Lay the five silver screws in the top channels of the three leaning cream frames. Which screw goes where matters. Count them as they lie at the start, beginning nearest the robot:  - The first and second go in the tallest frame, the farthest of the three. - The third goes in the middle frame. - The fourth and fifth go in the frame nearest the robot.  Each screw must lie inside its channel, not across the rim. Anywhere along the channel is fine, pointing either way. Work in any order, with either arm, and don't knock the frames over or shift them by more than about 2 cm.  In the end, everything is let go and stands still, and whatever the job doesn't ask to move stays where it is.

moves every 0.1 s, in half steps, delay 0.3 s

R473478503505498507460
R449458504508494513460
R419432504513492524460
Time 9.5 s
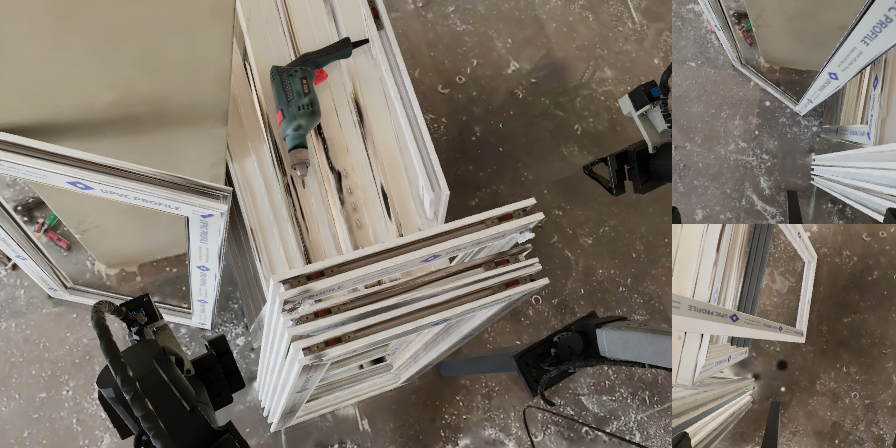C570 R647680338482590539590500543084 L487677260479587545590499544093

R399420502513490530467
R398428496506492533476
R402442490500492530492
R411454487497494528500
R411462483493496527500
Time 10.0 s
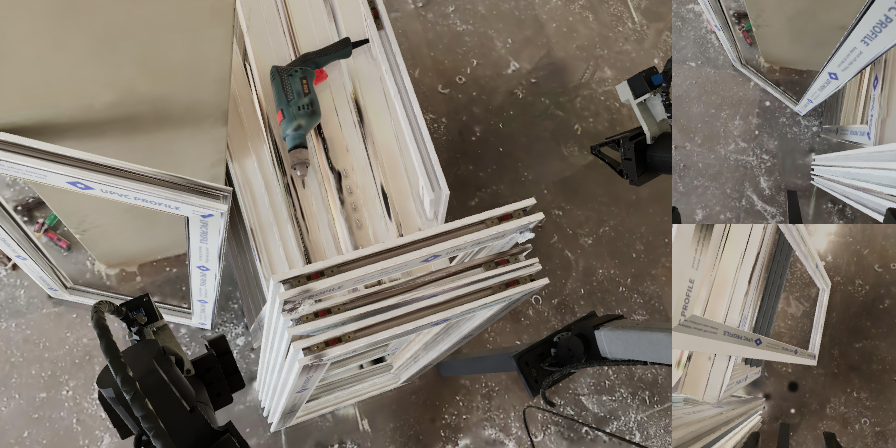C570 R634669339470584545587505549022 L487677260479587545590499544093

R409464483491496527500
R409468483489496525500
R405478485485498522500
R405488483481498520500
R405494483480500518500
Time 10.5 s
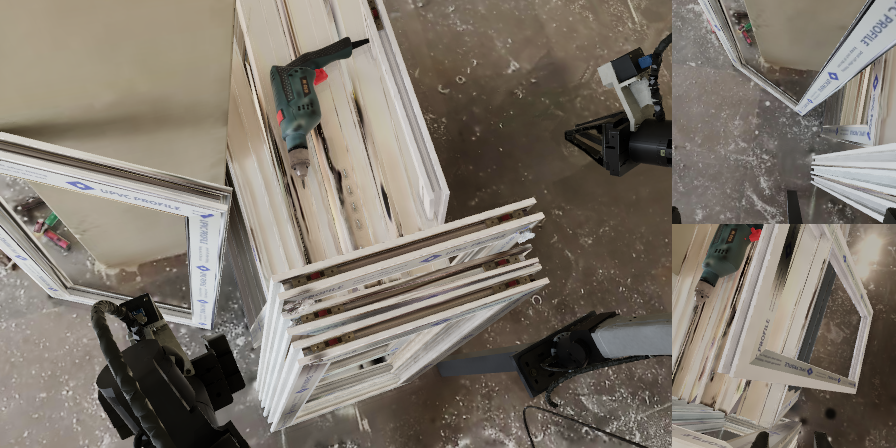C570 R616661338455579542582518554022 L487677260479587545590499544093

R409508483478502515500
R411518483476504511500
R413524486475506509500
R414528492477508507500
R420538494477508503500
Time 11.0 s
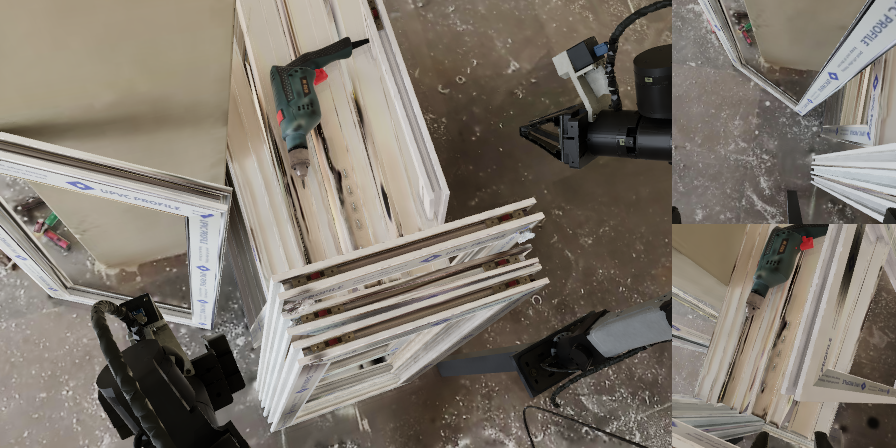C570 R597662336448579533579530553022 L487677260479587545590499544093

R424546493478510499500
R426548495480510498500
R430554496480512496500
R436558496481514494500
R442564499483514490500
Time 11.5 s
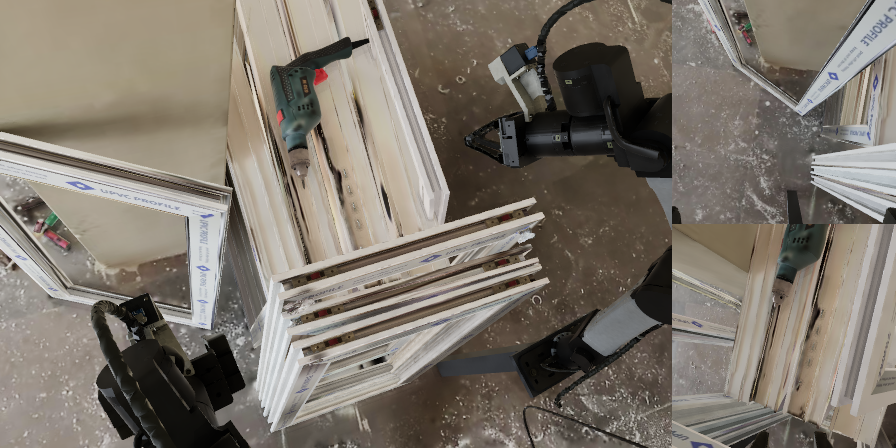C570 R580670334449583522580538546022 L487677260479587545590499544093

R446566498485514490500
R448570496485514488500
R452574496486514486500
R456572499488514486500
R464568498490514487500
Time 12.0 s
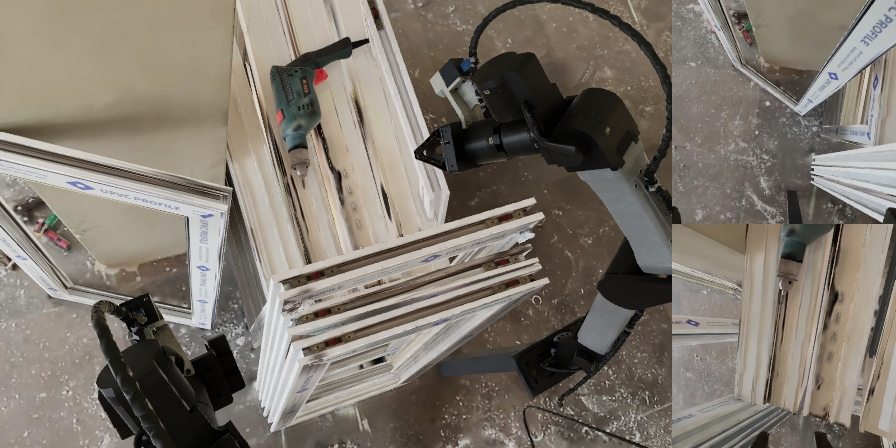C570 R569684333456588514585537537022 L487677260479587545590499544093

R476550497493512489500
R480538498497510492500
R484530498499508494500
R484528500499508494500
R486528498499506494500
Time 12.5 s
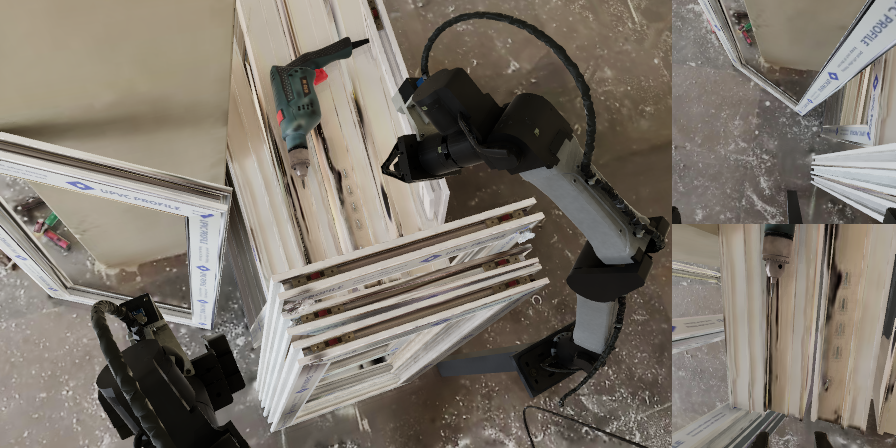C570 R562697333464593510590532529022 L487677260479587545590499544093

R488528499497504492500
R490526499499504494500
R492522497499504494500
R497524494499504492500
R495522495499504492500
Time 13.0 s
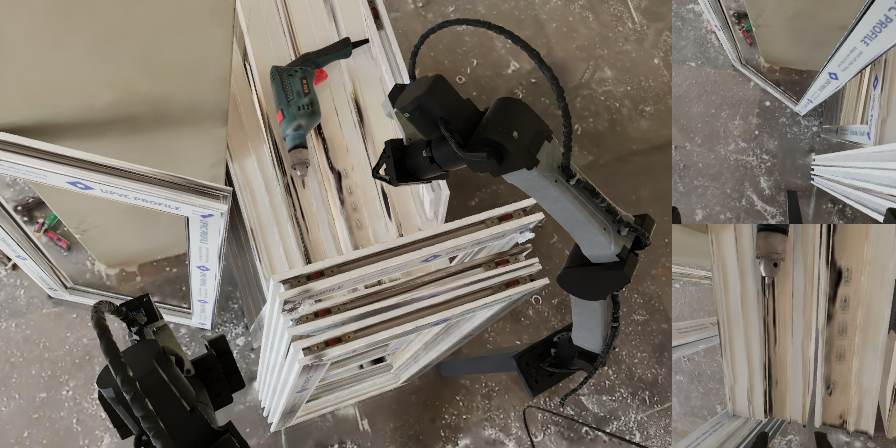C570 R559702333466594510592531526022 L487677260479587545590499544093

R497522496499502492500
R498520498499502494500
R500512496
R502508496
R502508496
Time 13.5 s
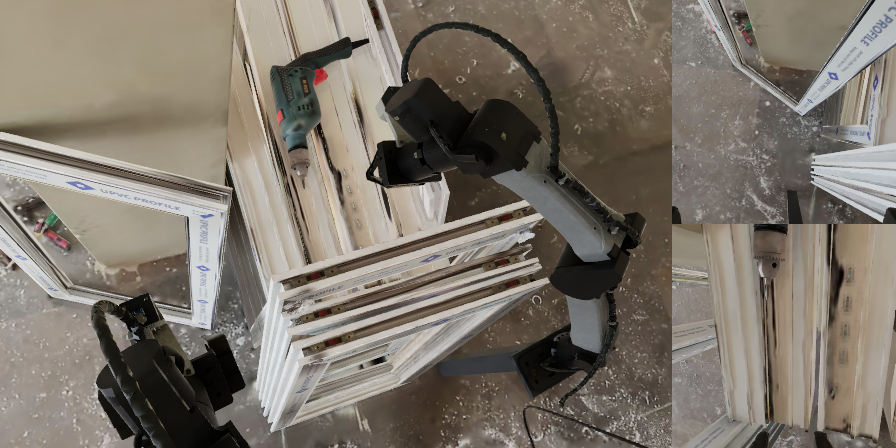C570 R558704333468594509592529524022 L487677260479587545590499544093

R502508496
R502508496
R502508496
R502508496
R502508496
R502506496
R502506498
R502504498
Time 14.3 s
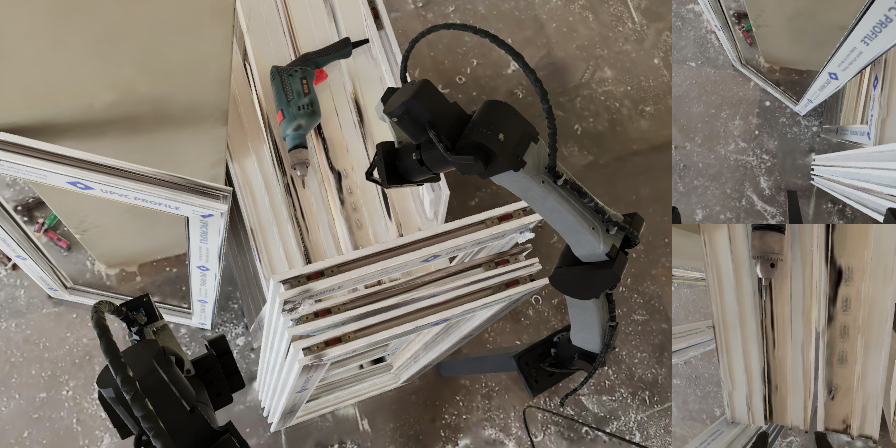C570 R558704332468594510593529524022 L487677260479587545590499544093

R502504498
R502504498
R502504498
R502504498
R502504498
R502504498
R502504498
R502504498
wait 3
R499532492497498494500
R498560486493498489500
R496568485493498489500
R486562484492498497500
R480558483492500501500
R477564477488500503500
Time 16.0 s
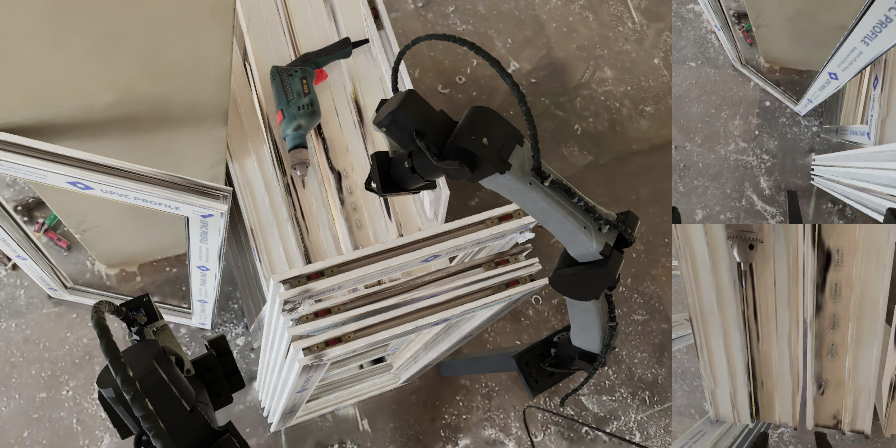C570 R560714329477597505595521524022 L487677260479587545590499544093

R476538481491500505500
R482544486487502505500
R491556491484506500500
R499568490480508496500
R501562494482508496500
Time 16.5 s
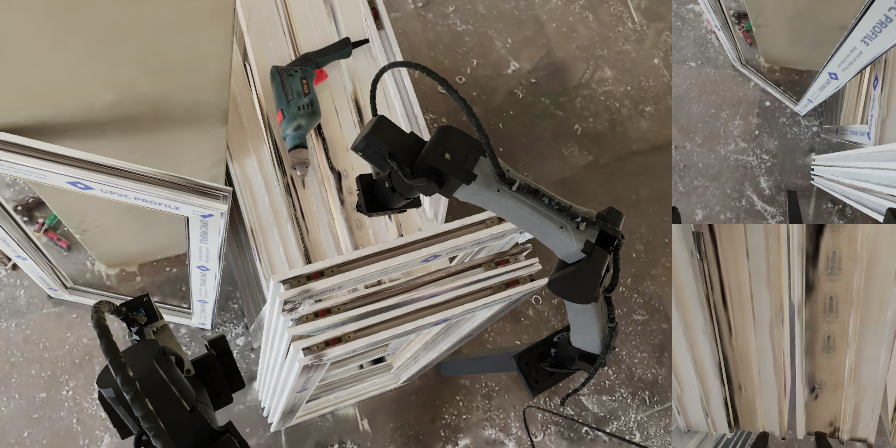C570 R559726326482598499596518523022 L487677260479587545590499544093

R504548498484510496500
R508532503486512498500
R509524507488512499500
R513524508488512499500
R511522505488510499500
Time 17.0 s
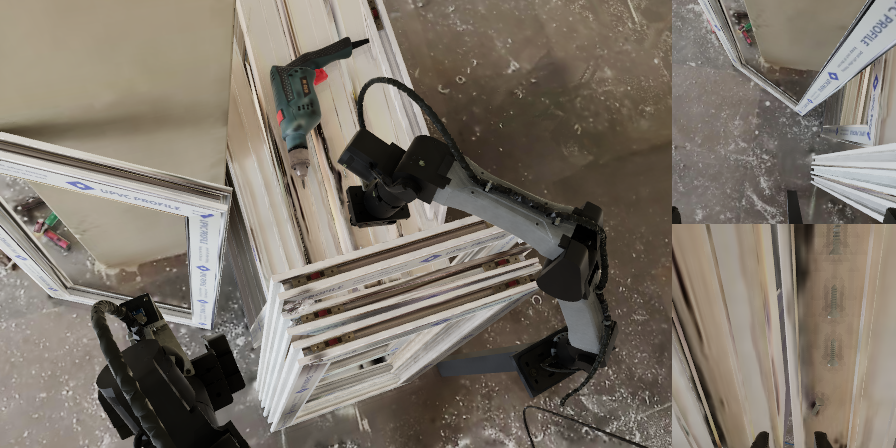C570 R560738323488599491597514518022 L487677260479587545590499544093

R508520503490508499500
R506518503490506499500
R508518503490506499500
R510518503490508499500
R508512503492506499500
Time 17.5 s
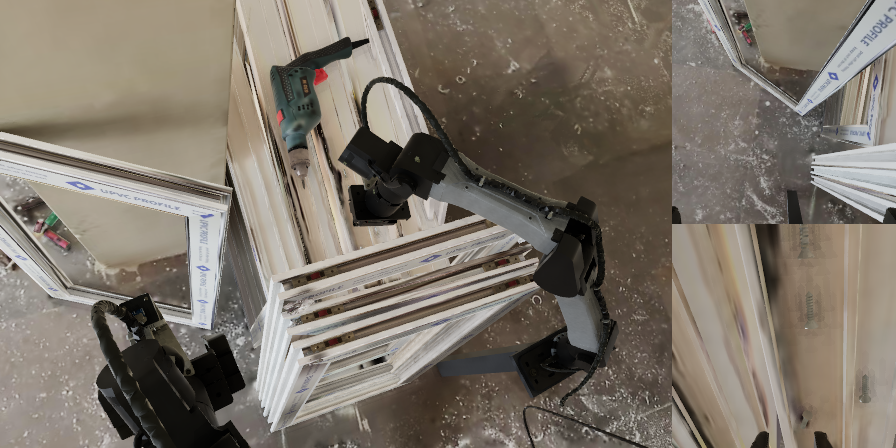C570 R563742324490599488599512512022 L487677260479587545590499544093

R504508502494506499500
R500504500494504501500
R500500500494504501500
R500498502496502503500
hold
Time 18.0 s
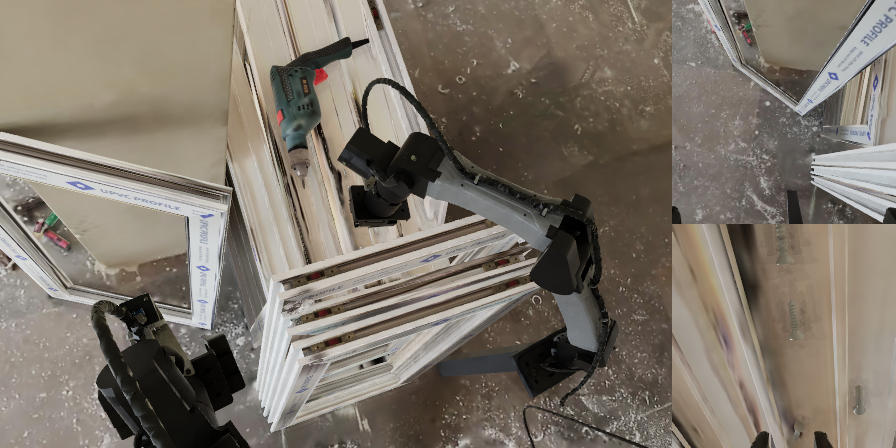C570 R564744324492599486599510510022 L487677260479587545590499544093

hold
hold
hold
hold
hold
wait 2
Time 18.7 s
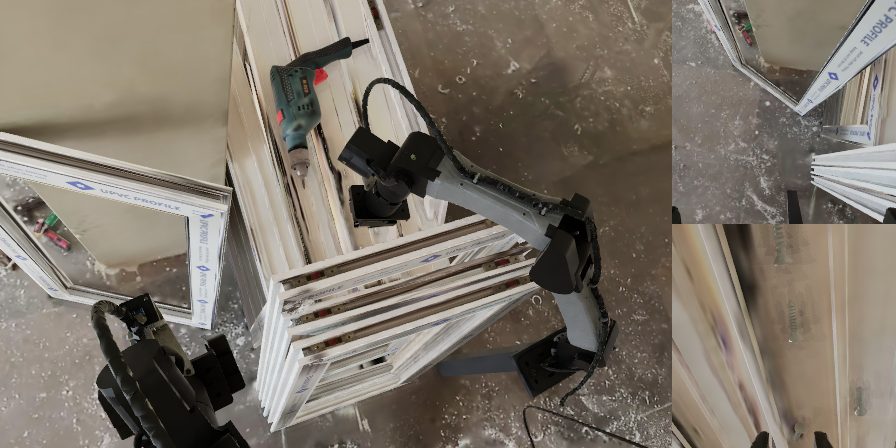C570 R564744324491598484599511509022 L487677260479587545590499544093

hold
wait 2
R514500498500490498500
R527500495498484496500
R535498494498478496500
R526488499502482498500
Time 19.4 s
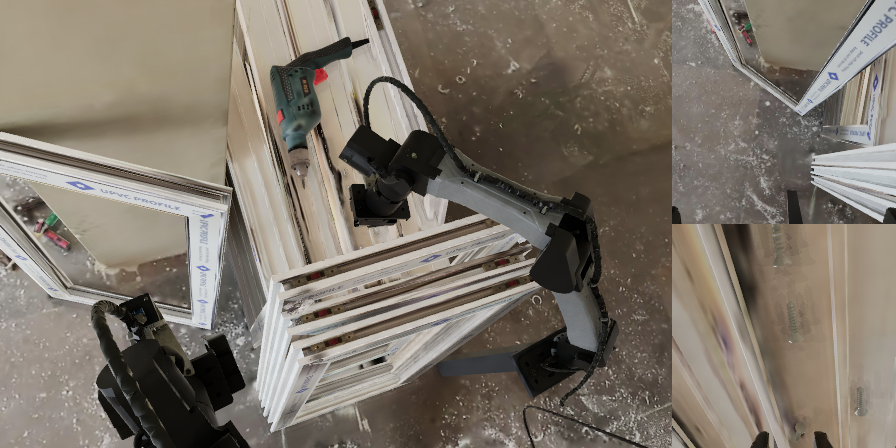C570 R564745324491598483599511509022 L487677260479587545590499544093

R522482499502482498500
R518474500504482500500
R520472498504482498500
R525472497502482496500
R526470499505482495500
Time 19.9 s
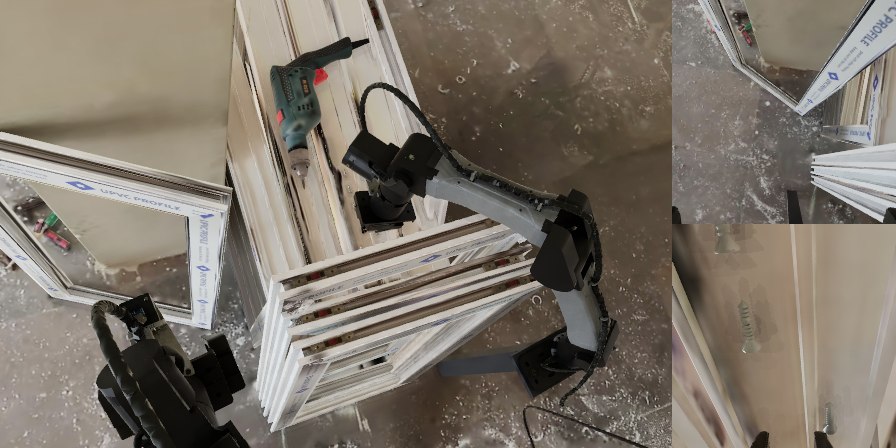C570 R569749323496598480598508518022 L487677260479587545590499544093

R528472499505482495500
R522472501504486497500
R518470502504490497500
R512468503506494499500
R512468503506496501500
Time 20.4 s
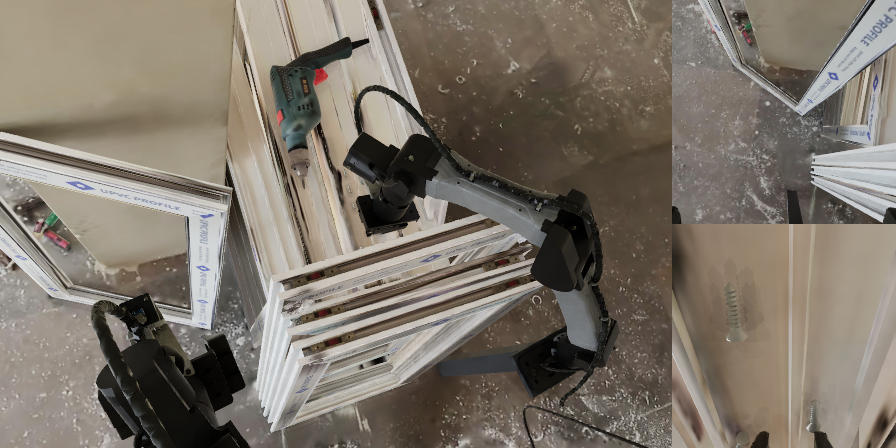C570 R572749322501598478596505527022 L487677260479587545590499544093

R507468505506496501500
R507468505506496501500
R505468507506496501500
R505468507506498501500
R505468507506498501500
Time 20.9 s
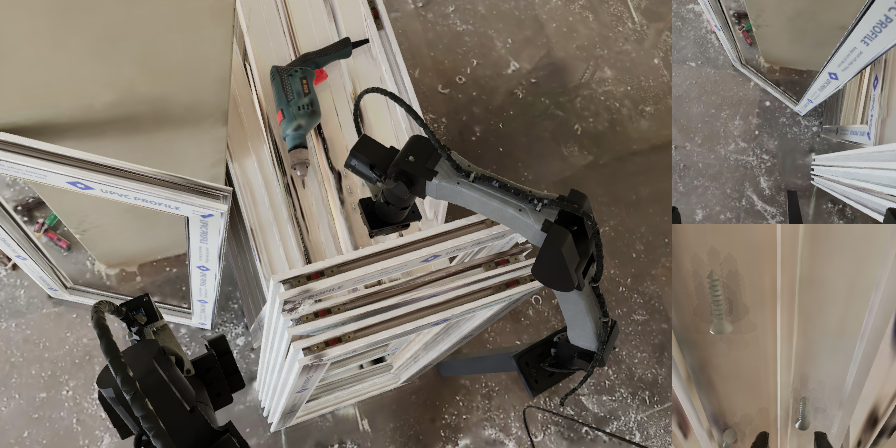C570 R573750321502598478596505528022 L487677260479587545590499544093

R505468507506498501500
R505468507506498501500
R505468507506498503500
R505468507506498503500
R505480507506498503500
R507490507506498503500
R505490507506496503500
R503490510508496503500
R499490512507498505500
R501496512507498505500
R501494510508498503500
R501500510506498503500
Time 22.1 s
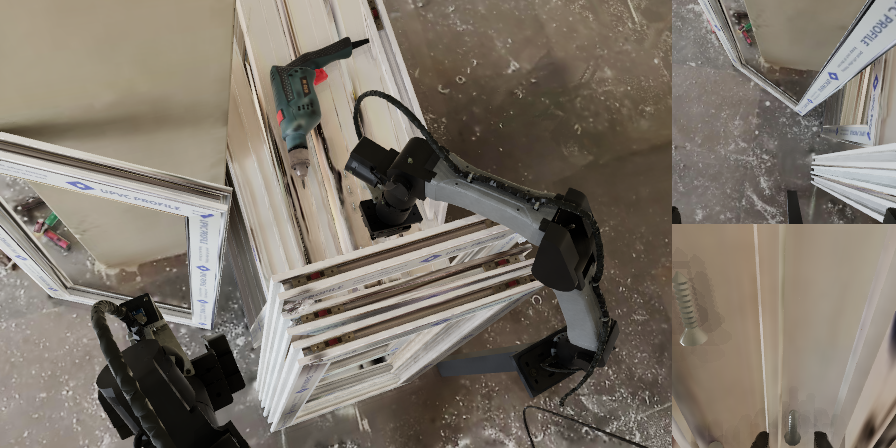C570 R574752321503597478596504528022 L487677260479587545590499544093

R501506510506498503500
R501512510506498503500
R501516510506498501500
R503516510
R503516510
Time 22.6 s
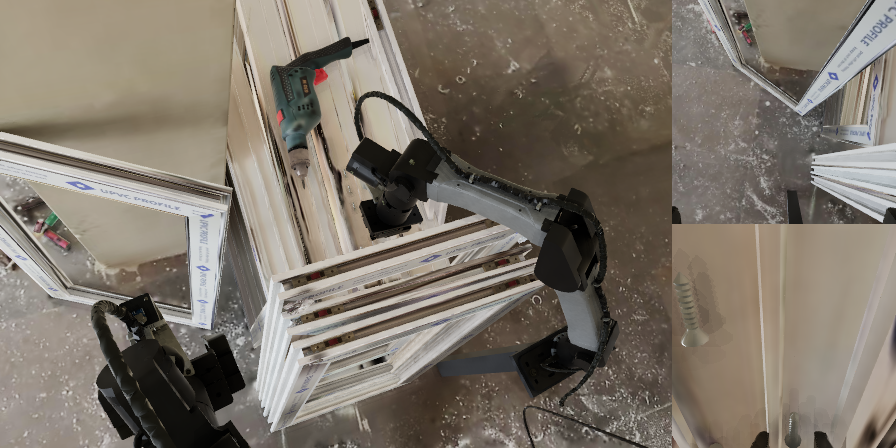C570 R574752321501598479596505528022 L487677260479587545590499544093

R503516510
R503516510
R503516510
R503516510
R503516510
R503516510
R503516510
R503516510
R503514510
R503514508
R503514508
R503514510504498498495
R503514510504498498495
R503514508504498498494
R499514508504498500494
R499514508504496500494
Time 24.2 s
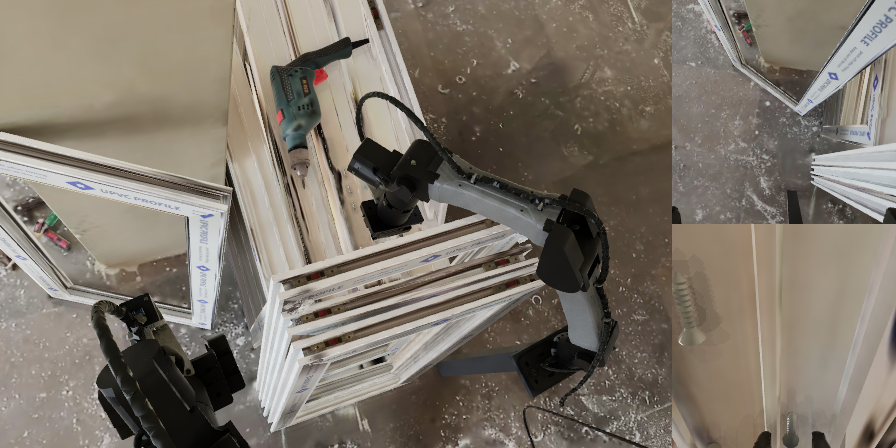C570 R575752321501598479596505528018 L487677260479587545590499544093

R497514508504496500495
R495514507504496500495
R493514507504498500495
R491514509506498503495
R493514509506498503495
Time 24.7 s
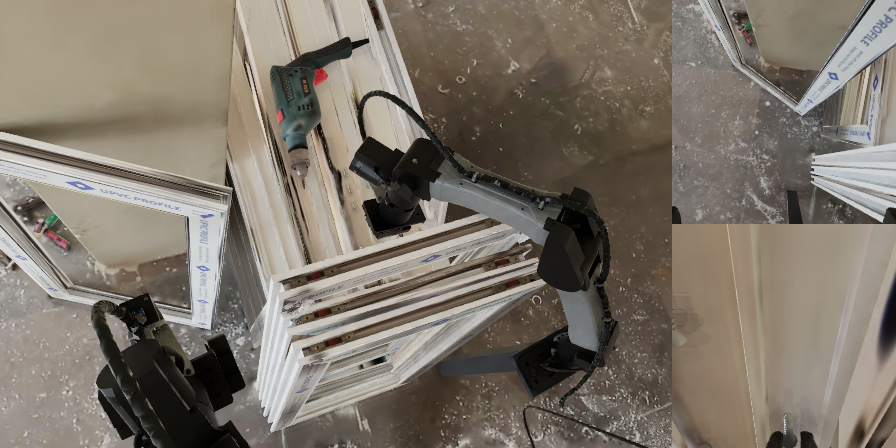C570 R576752322502598478596504528007 L487677260479587545590499544093

R493514509504498502495
R493514509504498502495
R493514507504498502507
R491514507
R491514507
R491514507
R491514507
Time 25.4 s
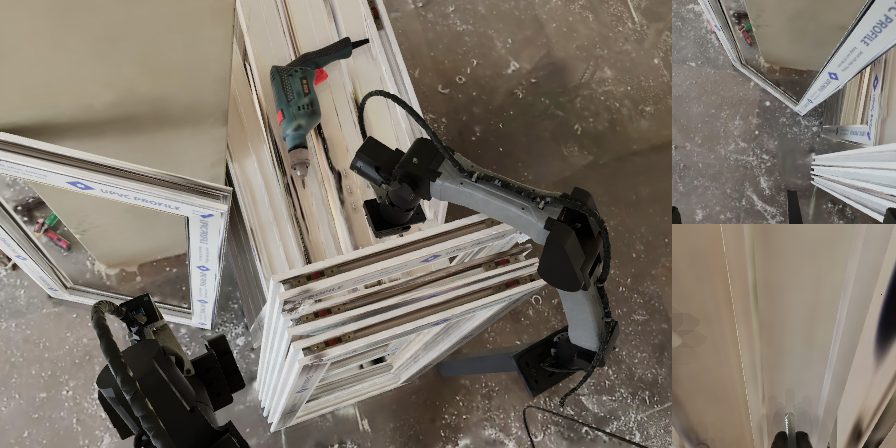C570 R576752322502598478596504528006 L487677260479587545590499544093

R491514507
R493514507
R493514509
R493514507
R491514507
R491514507
R493514507
R493514507
R480482512509496509500
R470452517514496516500
R454414513528496515500
R439376507541494515500
R435338506546488520500
R457356503534492516500
R479352510530492516500
R496358518526486517500
R497348524528476521500
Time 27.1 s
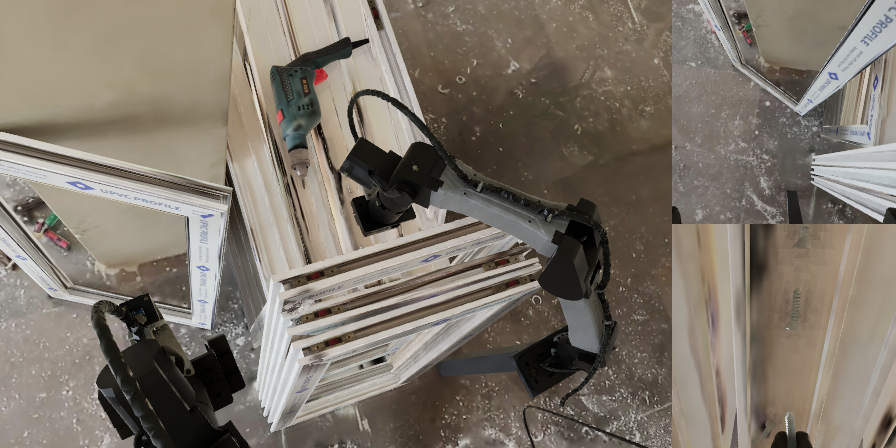C570 R564739323493600496593508536006 L487677260479587545590499544093

R503334523529468528500
R506322517531462530500
R515324510531458530500
R520330502531456528500
R526344487529454524500
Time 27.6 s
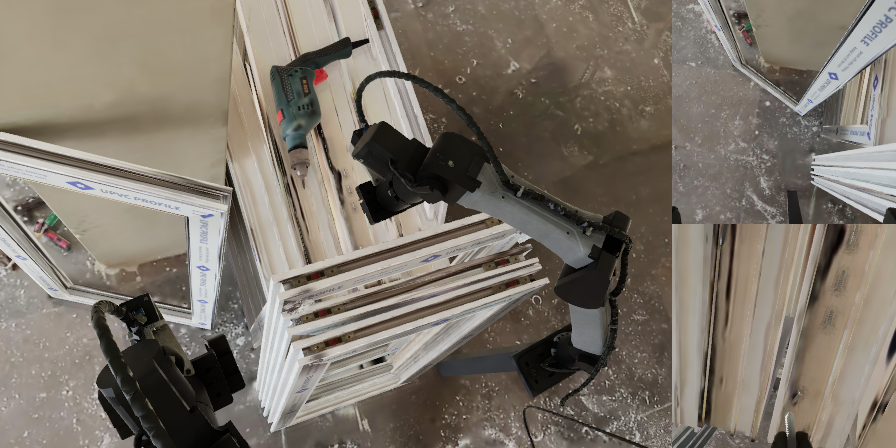C570 R561718327479597508586514549006 L487677260479587545590499544093

R529352477527450523500
R532360466526448519500
R535366458526446519500
R538376452524446517500
R541386444524444515500
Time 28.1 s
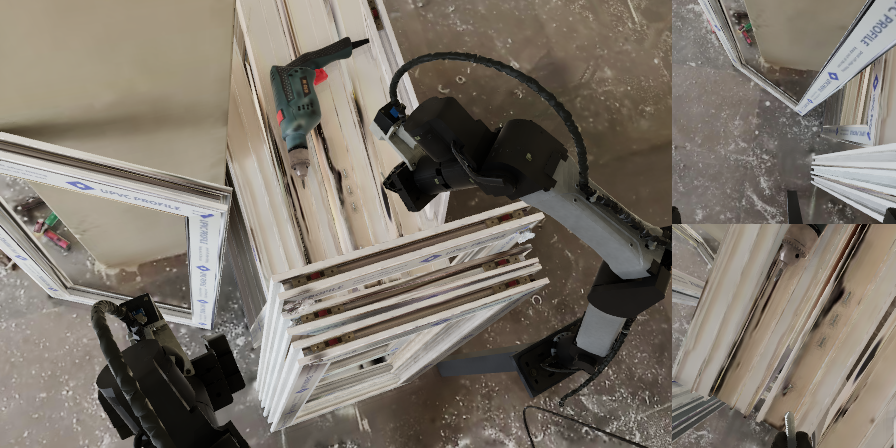C570 R564696327464592516568514572006 L487677260479587545590499544093

R543398443523444513500
R544406439523444511500
R544416439523442509500
R546422437523442509500
R546432439521442507500
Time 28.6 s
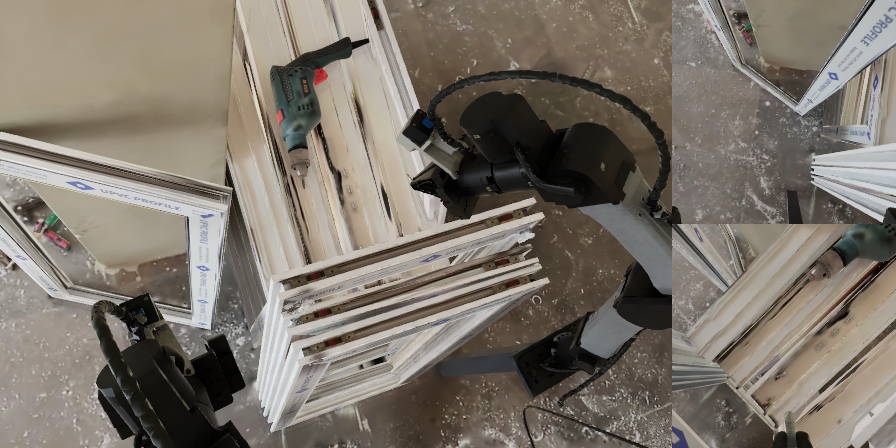C570 R569681320454588515541506591006 L487677260479587545590499544093

R546440437522442505500
R544456439520442502500
R542466439520442500500
R539478442518440498500
R537484444519440496500
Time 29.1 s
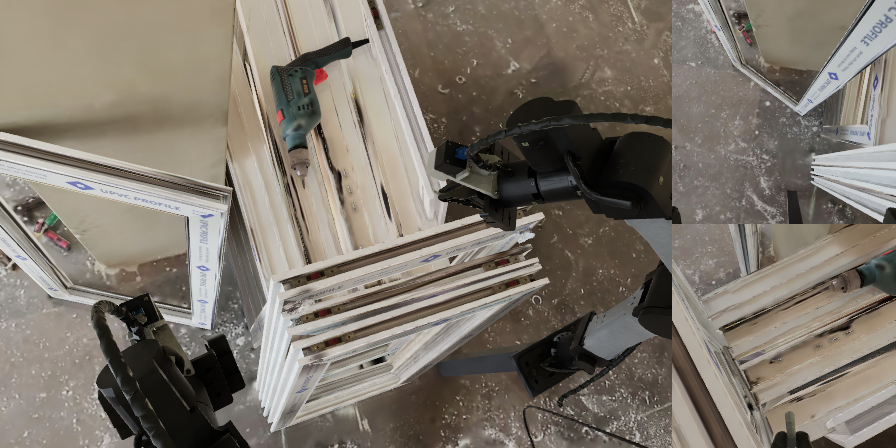C570 R576673313450586511510494599006 L487677260479587545590499544093

R534492448517442496500
R532498453515444496500
R527492459510456499500
R518488468506470501500
R511488473500482502500
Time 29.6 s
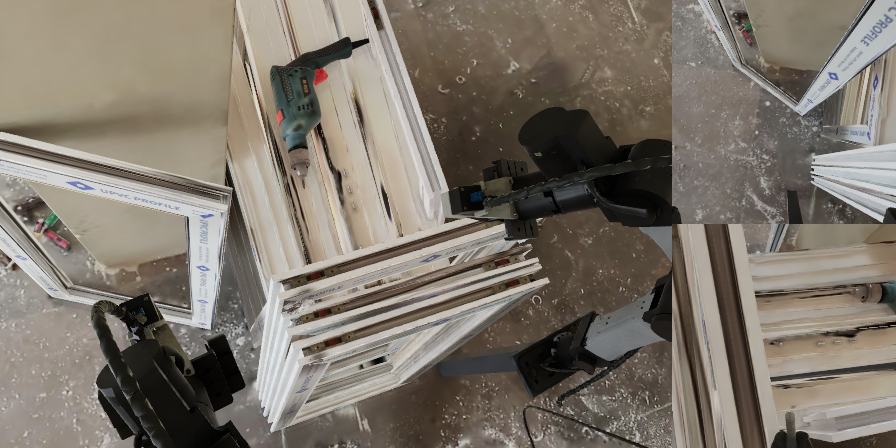C570 R580675308453588504478484596006 L487677260479587545590499544093

R509490475498490502500
R507494477496492500500
R505500478494494499500
R502500480494494499500
R502500482492496499500
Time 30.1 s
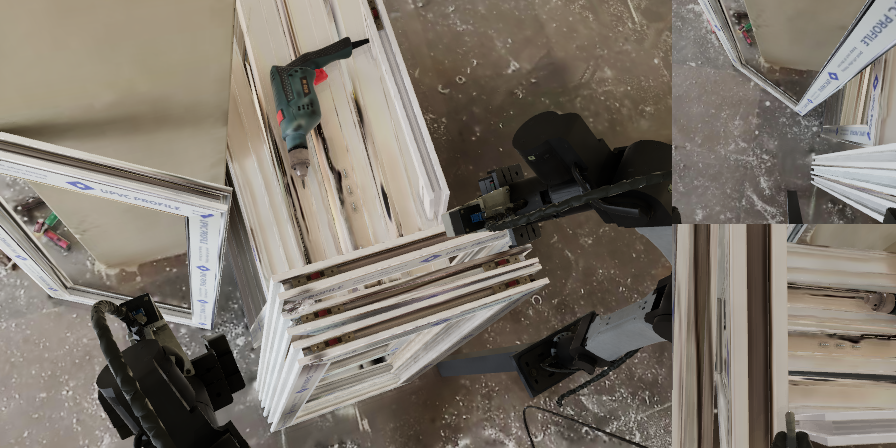C570 R581677307455590501468483593006 L487677260479587545590499544093

R502496482494496499500
R502494482494496499500
R504492480494496501500
R504488480496496502500
R504486480496496503500
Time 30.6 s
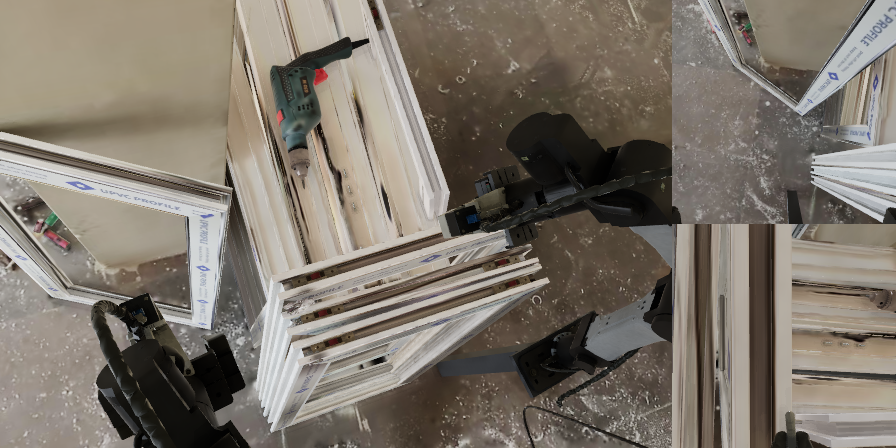C570 R581679307457590500467484593006 L487677260479587545590499544093

R504486480496496503500
R504486480496496503500
R504486480496496503500
R504486480496496503500
R504488480496496502500
R506488485
R505486491
R502488496
